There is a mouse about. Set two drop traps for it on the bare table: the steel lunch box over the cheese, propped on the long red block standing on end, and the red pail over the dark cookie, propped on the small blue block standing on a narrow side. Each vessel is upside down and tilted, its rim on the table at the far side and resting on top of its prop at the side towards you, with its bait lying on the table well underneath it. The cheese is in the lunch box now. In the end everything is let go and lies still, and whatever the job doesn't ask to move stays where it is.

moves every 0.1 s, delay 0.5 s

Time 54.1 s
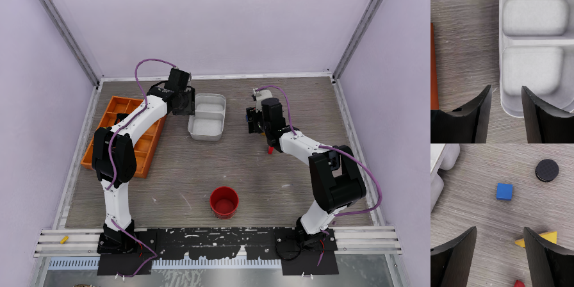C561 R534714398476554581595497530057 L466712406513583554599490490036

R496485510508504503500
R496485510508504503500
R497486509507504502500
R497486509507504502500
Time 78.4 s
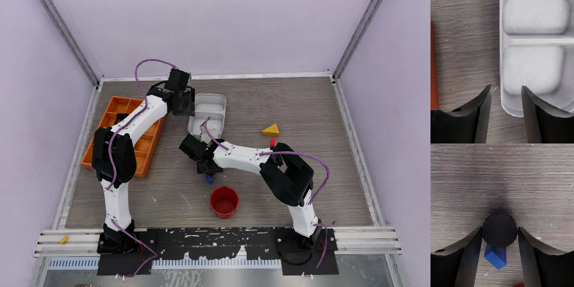C561 R489732354496588547600500508043 L466713406513583554599490491036

R500503500503501498490
R500503499502501498490
R501503498
R501502497
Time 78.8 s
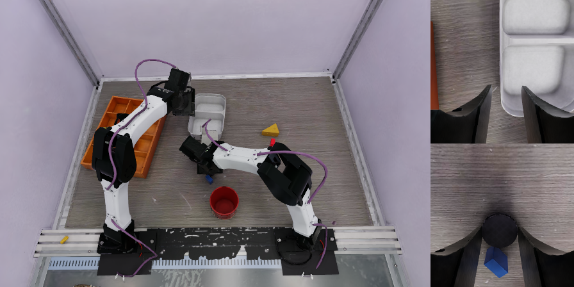C561 R488735355496588548600501507043 L466713406513583554599490491036

R501502497
R501502497
R501502497
R501502497
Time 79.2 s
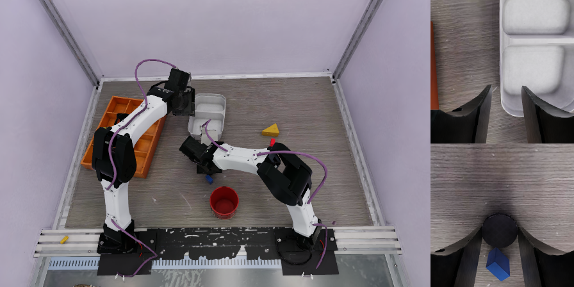C561 R488735356495587550600501507043 L466713406513583554599490491036

R501502498
R501502498
R501502498
R501502498
R501502498
R501502498499499499524
